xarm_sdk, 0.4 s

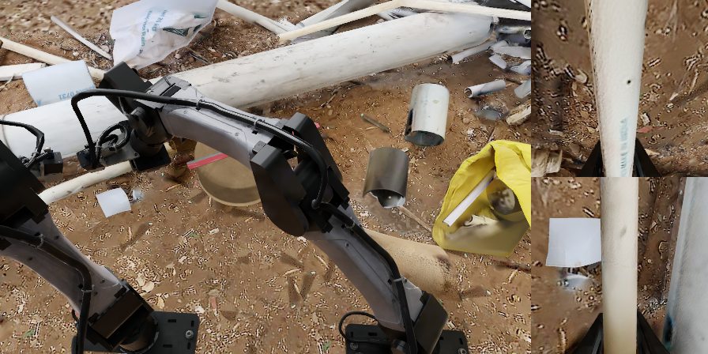R 310 287 63, 13 48 -87, 79 48 38, 27. L 190 480 68, -5 -2 -100, -85 -53 5, 25. Camera -125 2 699, 54 3 -84, 6 -100 0
right.set_servo_cartesian([309.6, 287.2, 63.3, 156.6, -18.5, 128.9])
right.set_gripper_position(248)
left.set_servo_cartesian([189.6, 479.8, 68.2, 177.0, 0.2, -58.1])
left.set_gripper_position(232)

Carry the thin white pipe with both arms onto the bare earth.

right.set_servo_cartesian([308.6, 271.7, 117.3, 154.8, -17.8, 129.5])
right.set_gripper_position(47)
left.set_servo_cartesian([191.4, 466.9, 123.7, 180.0, -0.1, -58.6])
left.set_gripper_position(37)
